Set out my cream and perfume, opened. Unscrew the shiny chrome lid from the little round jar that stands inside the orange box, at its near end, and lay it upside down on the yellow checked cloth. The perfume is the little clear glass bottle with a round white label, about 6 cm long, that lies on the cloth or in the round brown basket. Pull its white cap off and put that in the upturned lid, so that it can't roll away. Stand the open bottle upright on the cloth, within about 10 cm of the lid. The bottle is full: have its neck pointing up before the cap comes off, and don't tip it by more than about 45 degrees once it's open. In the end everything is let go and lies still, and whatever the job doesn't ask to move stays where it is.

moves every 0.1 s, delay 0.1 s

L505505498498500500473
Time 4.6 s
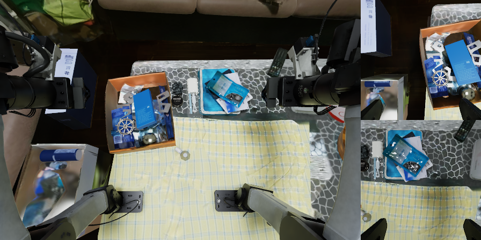C569 R567602307500590544600499502092 L428599307498588548600502500092

L510510496497500500473
L523524491492500500488
L535533486488500500500
L544540481486499500500
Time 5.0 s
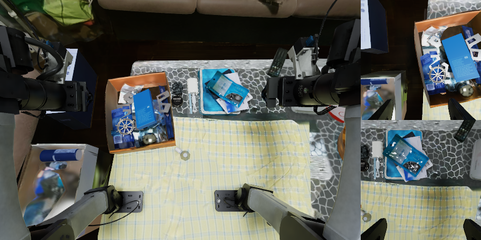C569 R567602307500590544600499502092 L436607305501592540600501496066

L547545478484496501500
L549548476483495501500
L549549477483494501500
L547549480484493502500
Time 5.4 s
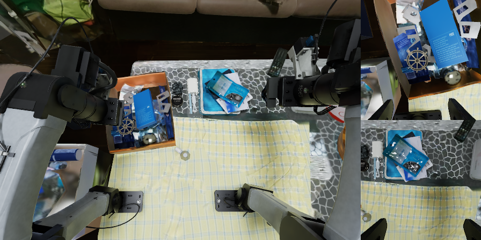C569 R567602307500590544600499502092 L452621298502597522600500491066

L546549483484493502500
L538541486487493501500
L532533488489493501500
L523522491493494500500
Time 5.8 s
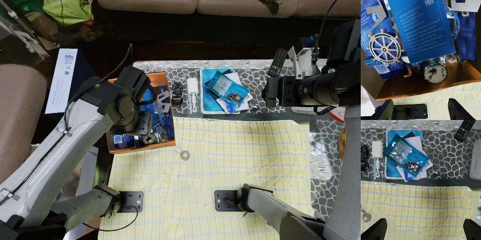C569 R567602307500590544600499502092 L467637292498600503600502493066

L518516494495496499500
L511509496497496498500
L507505497498498498500
L506503498
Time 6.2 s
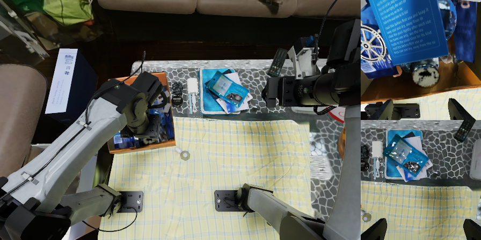C569 R567602307500590544600499502092 L470640291498600499600502496066

L505503498
L505503498
L504503498
L504503498
L504503498
L504503499
L504503499
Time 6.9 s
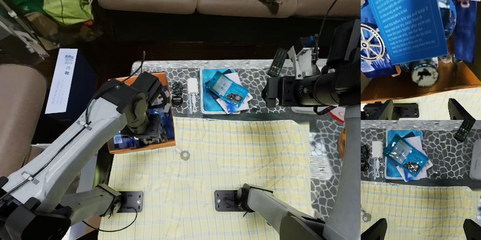C569 R567602307500590544600499502092 L470641291499600499600501496066

L504502499
L503502499
L503502499
L503502499
L503502499
L503502499
L502502499
L501501499
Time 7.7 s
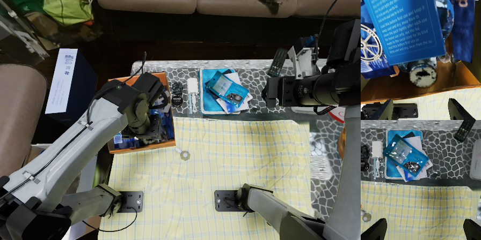C569 R567602307500590544600499502092 L471641290499600499600501496066

hold
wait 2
L501506501500502500500
L501511502500505500500
L500520502500509501500
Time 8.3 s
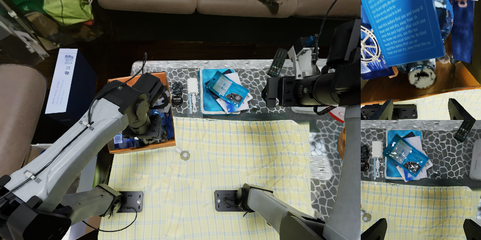C569 R567602307500590544600499502092 L472643291500600499600500496066

L499526503499513501500
L498527501499513501500
L498525500499510501500
L498518499499507501500
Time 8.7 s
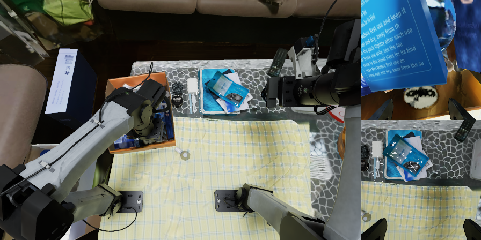C569 R567602307500590544600499502092 L472652292499600499599500487066

L498513500500505501500
L498507500500504501500
L498503500500503500500
L498501501
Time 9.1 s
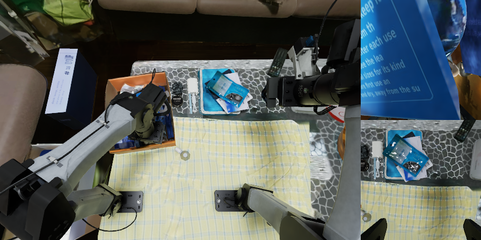C569 R567602307500590544600499502092 L472655291499600498599501484066

hold
hold
hold
hold
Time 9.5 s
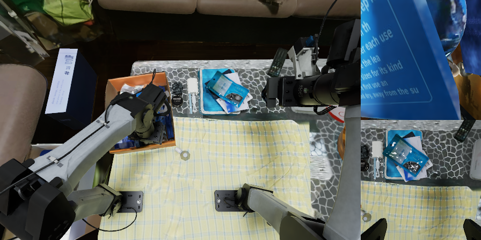C569 R567602307500590544600499502092 L472655291499600498599501484066

hold
hold
L500500500500500500494
L500500500500500500494
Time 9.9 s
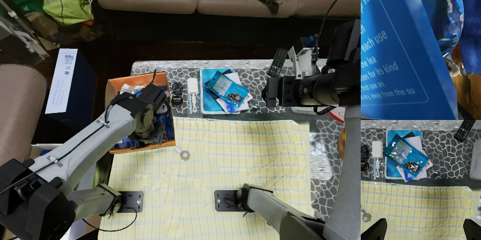C569 R567602307500590544600499502092 L472655291499600498598501482065

L499500500500500500489
L500500500500500500489
L500500501500500500489
L500500501500499500489
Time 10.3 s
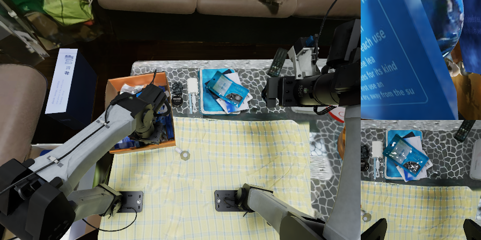C569 R567602307500590544600499502092 L472655291499600498598500481050

L499499501500499501489
L499499501500499501489
L499499501500499501494
L499499501500499501494
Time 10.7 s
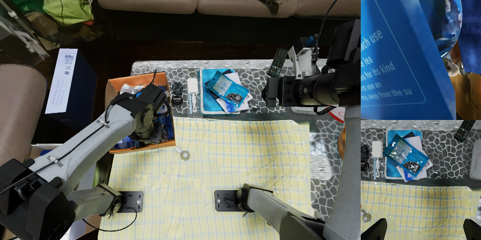C569 R567602307500590544600499502092 L472655291500600498598500481047

L499499501500499501494
L499499501500499501504
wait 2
L499500501500494501500
L499499501500488500500
L499500501500478500500
L498500501500468500500
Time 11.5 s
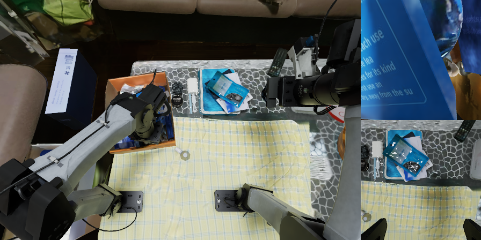C569 R567602307500590544600499502092 L472655291499600498599500485047

L498499500500461500500
L498500500500457500500
L497500500501455500500
L498499500501456500500
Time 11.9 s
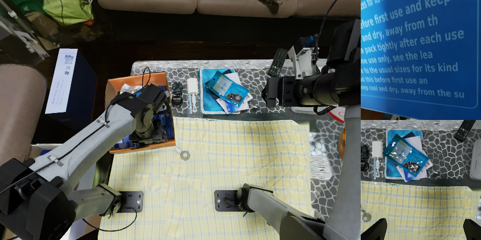C569 R567602307500590544600499502092 L471655291499600498599502517047

L498499500500463500500
L499499500500470499500
L499499500501479499500
L500499500501486499500
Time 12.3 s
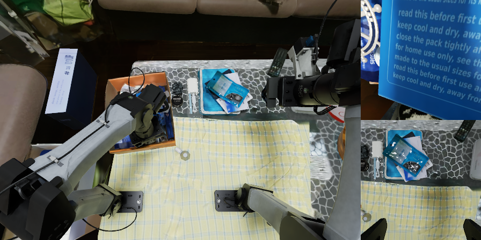C569 R567602307500590544600499502092 L471655291498600498591503542047

L500499500501491499500
L500499500501494499500
L500499500501496499518
L500499500501497499518
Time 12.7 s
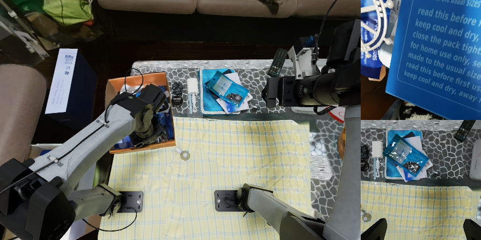C569 R567602307500590544600499502092 L471655291498600498587503548050

L500499500500498499511
hold
hold
hold
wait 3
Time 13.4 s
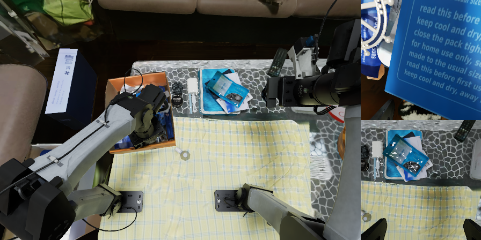C569 R567602307500590544600499502092 L471655291499600497587502550063

hold
L500499500501505500500
L500500500501511500500
L500500500501521500500
L501500500501530500500
L501499501501536500500
L501499501501539500500
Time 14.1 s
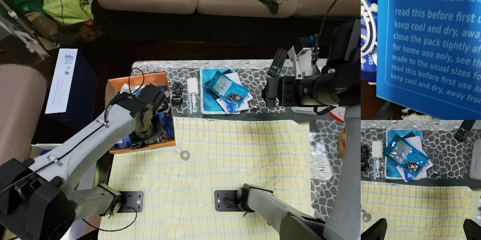C569 R567602307500590544600499502092 L471655291499600497594502535063

L501499501501540500500
L502499501501540500500
L502499501501533500500
L502499501501527500500
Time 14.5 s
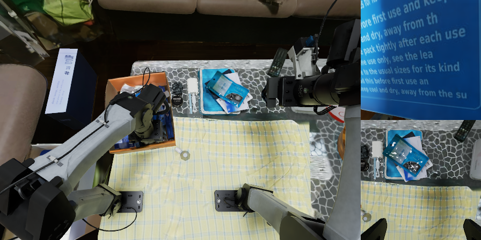C569 R567602307500590544600499502092 L471655291499600498600501501063

L502499501501518500500
L502499501501512500500
L502499501501507500500
L502499501501505500500
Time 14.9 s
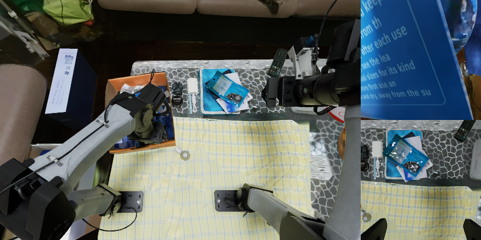C569 R567602307500590544600499502092 L471655291499600498599501486063

L502499501501504500500
L502499501501504500500
L502499501501504500500
L502499501501503500500
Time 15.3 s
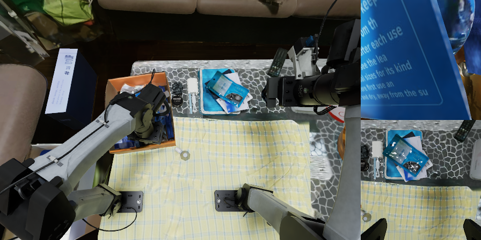C569 R567602307500590544600499502092 L471655291499600498599501485063

L502499501501503500500
L502499501501503500500
L502499501501503500500
L502499501501503500500
L502499501501503500500
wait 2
L501499501501501500494
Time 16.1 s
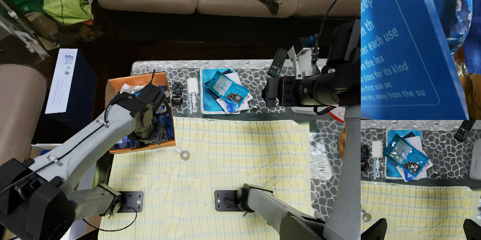C569 R567602307500590544600499502092 L471655291499600498599501483063

L500499501500501500494
L500499501500501500489
L500499501500500500489
L500499501500500500489
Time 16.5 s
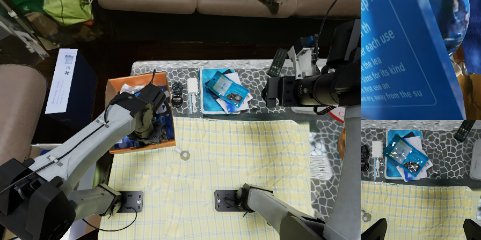C569 R567602307500590544600499502092 L472655291500600498598500482052

L499499501501500501489
L498499501501500502489
L498499501501500502489
L497499501501500502494
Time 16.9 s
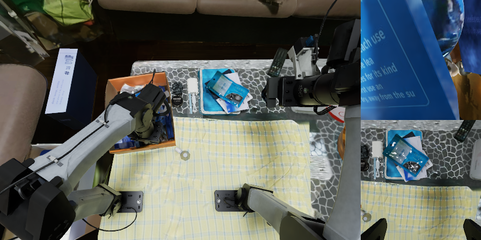C569 R567602307500590544600499502092 L472655291501600497598499482047

L498499501501500502494
L498499501501500502494
L498499501501500502504
L498499501
L498499501
L497499501501495502500
L497499501501491501500
L497499501501483501500
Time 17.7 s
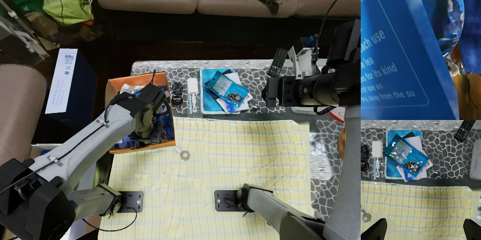C569 R567602307500590544600499502092 L472655291500600498599499483047

L497499501501477501500
L497499501500473501500
L496499501500471501500
L497499501501470501500
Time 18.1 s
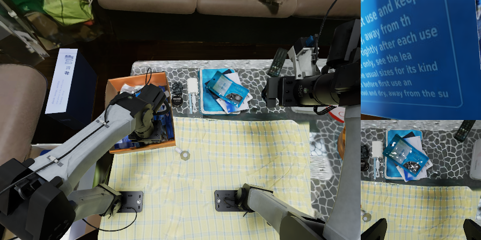C569 R567602307500590544600499502092 L472655291500600498600500501047

L497499500500469501500
L497499500500469500500
L497499501501469500500
L498499500500472500500
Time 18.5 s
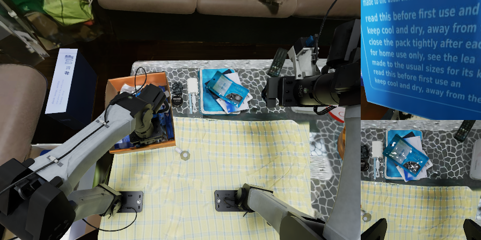C569 R567602307500590544600499502092 L471655291499600498596502528047

L498498500500475500500
L498495501501483499500
L499491501501489499500
L499487502501493499500
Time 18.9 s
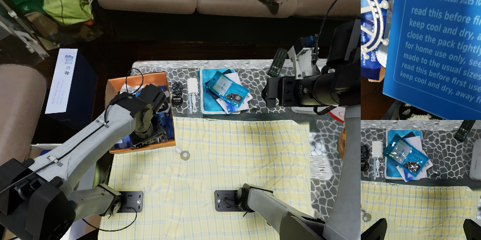C569 R567602307500590544600499502092 L471655291498600497589503546047

L500484504501495499500
L501484504501496499500
L501485505502497498500
L501488505502497498500
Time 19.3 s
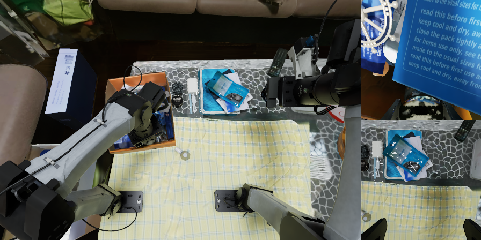C569 R567602307500590544600499502092 L471653291498600497588503548047

L501490505502497498500
L500492505502497498500
L500493504502497498500
L500493504502497498500
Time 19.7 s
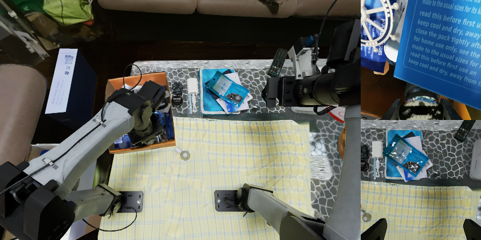C569 R567602307500590544600499502092 L471652291498600497588503548047

L500493504502497498500
L500493504502497498500
L500493504502497498500
L501494504502497499500
L501496502
hold
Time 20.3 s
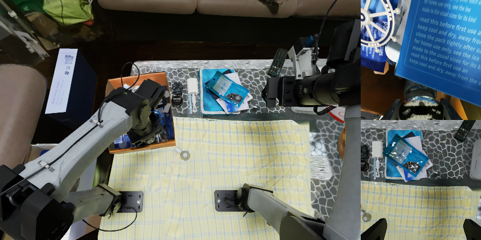C569 R567602307500590544600499502092 L471650292499600499587501550047

hold
hold
R497501500502501504480 L500492501
R494502499504502507480 L500485501
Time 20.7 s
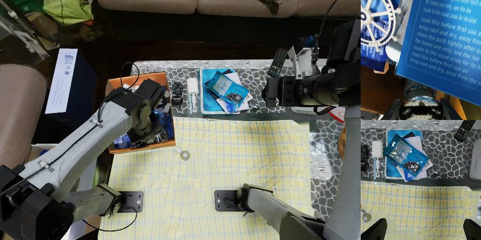C569 R567602307500590544600499502087 L471650292499600498586502551047

R486505498508505515490 L501469503
R481505496511507521500 L501456504
R477505494513509526500 L505456507504502496500
R474505495513509528500 L507462509506504493500
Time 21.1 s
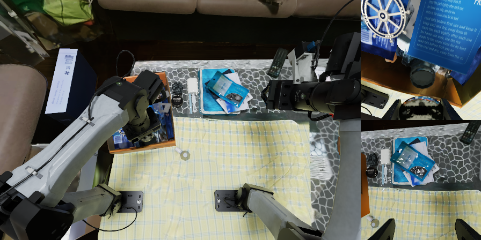C569 R563604307490583555599513497073 L471636292499600499586501551047

R472506494511507530500 L510477507509509487500
R471507494510506532500 L515487506513514480500
R471507495508504533500 L519493504515519476500
R470507494507502534500 L519500496513522477500
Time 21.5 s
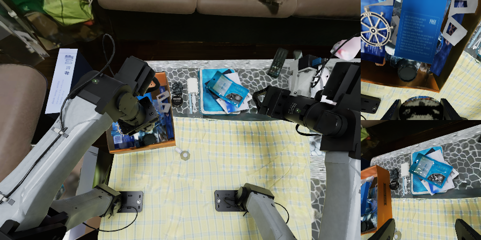C569 R557607306476571566593536494073 L474628297514598515587481545047

R470506494506500535500 L520504495514525479500
R469506493506499535500 L522505495515526481500
R468505492504496535500 L522505495517526482500
R467506491501493536500 L522504495518526482500
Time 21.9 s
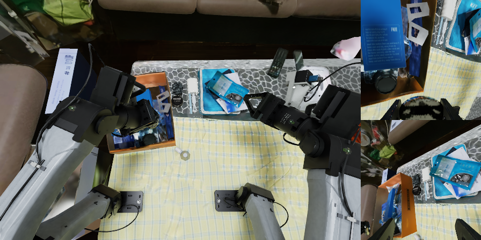C569 R549610305456552574576566499073 L479625300542584534585451516047

R468506491499491536500 L521505494520526485500
R468507490499490535500 L522505493521527487500
R467506488496487534500 L522505493522527488500
R466507486493484533500 L521506493523526489500
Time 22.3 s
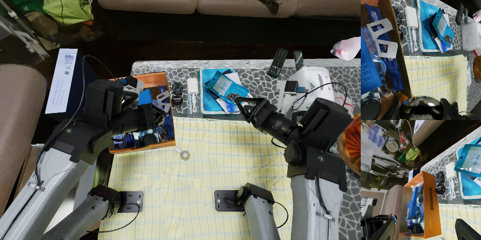C569 R542612305439534572555583507073 L484623302560567544578439486047

R466508486491481531500 L521506493524525490500
R465510484489479530500 L520507492525525492500
R465511483486477528500 L519507491526524493500
R466514483482475526500 L518508491526523495500
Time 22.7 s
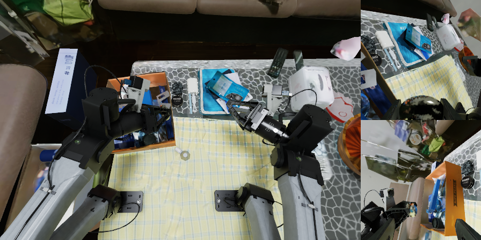C569 R533613303422514561530594517073 L490620304576543548564441451047

R466515483479474522500 L518509490526522496500
R467516483477473519500 L517510491526522496500
R466515486479477515500 L516515492526521498500
R466513489480482511500 L516518492526520500500
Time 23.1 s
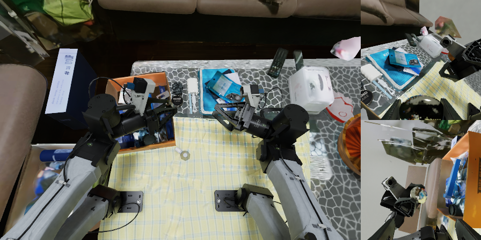C569 R523616301407502538508598516073 L495615306587519545549461422047

R468512494479490507500 L516518491526518501500
R472508500484496504500 L515518491526517502500
R480504504492500502500 L513519490520515502500
R487503507495502501500 L510520490514513503500
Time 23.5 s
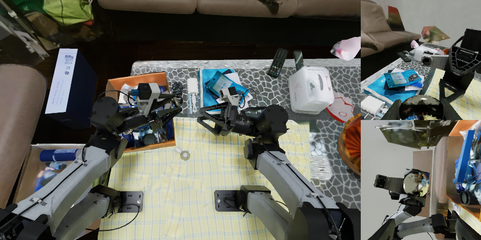C569 R512619299403500523500600501073 L499614307593502536536490407047

R494501507497503501500 L507520489506510503500
R498499506499503501500 L505519489502507503500
R499499505 L503517490500506502500
R499500503 L502516491499505502500
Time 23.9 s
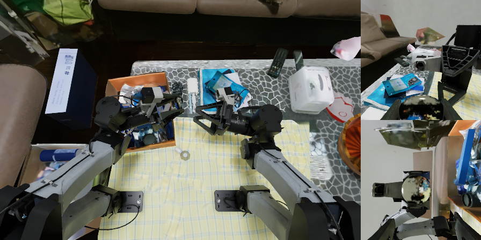C569 R510619300403500524499600499073 L501614307595499531531499405047

R499501502 L502518491498504503500
R499501502 L502517491498504503500
R499501501 L502517492498504502500
R499501501 L502515492498504502500
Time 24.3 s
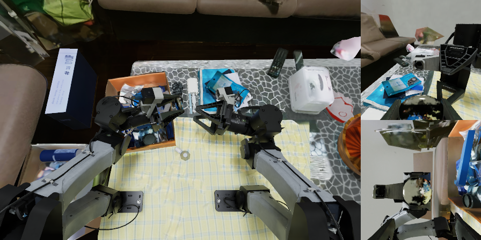C569 R510619300403500525499600499073 L501615306595499530530500405047

R499501501 L502516492498503502500
R499501501 L502516492498503502500
R499501501 L502516492497503502500
R499501501 L502516492497503502500
R499501501 L501516493498503502500
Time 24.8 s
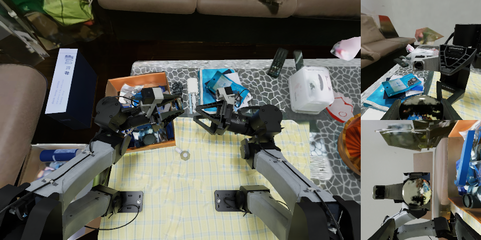C569 R510619300403500525499600499073 L501615306596499529529500404047

L501516493498503502500
L502516492497503502500
L502516492497503502500
L502516492498503502500
L501516493498503502500
L501516493497503502500
L502516492497503502500
L502516492498503502500
L502516492498503502500
L501516493497503502500
L501516493497503502500
L502516492498503502500
R495499502 L502516492498503502500
R490497504 L502516492497503502500
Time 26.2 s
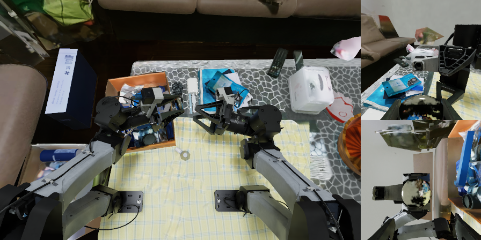C569 R510620300403500525499600498073 L501615306596499529529500404047

R483494509 L501516493497503502500
R479490514 L501516493498503502500
R477486519 L502516492498503502500
R477482522503503500500 L502516492497503502500
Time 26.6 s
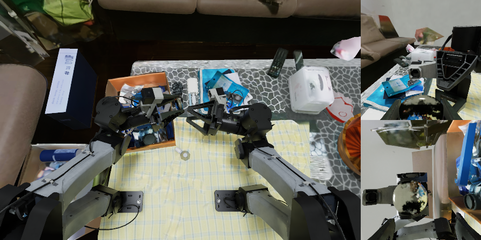C569 R503620301403501523500600495073 L501615306596499529529500404047

R483483520503503500500 L502516492497503502500
R488485517504503500500 L501516493498503502500
R492485512505502500500 L504516489498505502500
R494486509505501500500 L506516486497507502500
